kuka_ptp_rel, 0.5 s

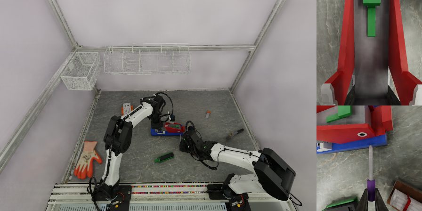R joints 45 79 35 -10 8 51, 245 -86 49, 50 32 -81, -3 -92 -39, 11. L joints -30 121 100 -60 14 59, 361 45 70, 0 -28 -96, -100 1 0, 38. Camera -118 54 881, 63 0 -78, -1 -100 -1

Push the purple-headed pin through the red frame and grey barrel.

R: PTP_REL {A1 -0.30, A2 0.13, A3 -0.21, A4 0.54, A5 -0.33, A6 -0.19}
R: GRIP(0.0)
L: GRIP(0.0)
